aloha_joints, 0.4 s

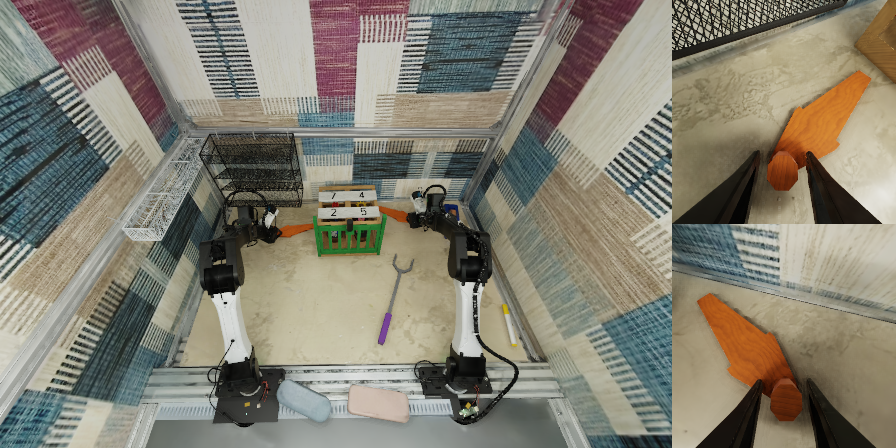R joints -3 139 106 -13 -13 -14, 622 -299 25, 68 19 -71, 27 -96 0, 46. L joints 8 130 91 -13 27 29, 561 310 25, 60 -36 -72, -51 -86 1, 47. Camera -124 30 897, 64 1 -77, -1 -100 -2
[0.136, 2.274, 1.597, -0.235, 0.469, 0.512, 0.51, -0.052, 2.423, 1.844, -0.226, -0.226, -0.236, 0.49]

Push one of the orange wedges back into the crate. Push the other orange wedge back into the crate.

[0.135, 2.274, 1.597, -0.234, 0.468, 0.512, 0.00, -0.052, 2.423, 1.844, -0.225, -0.225, -0.236, 0.00]
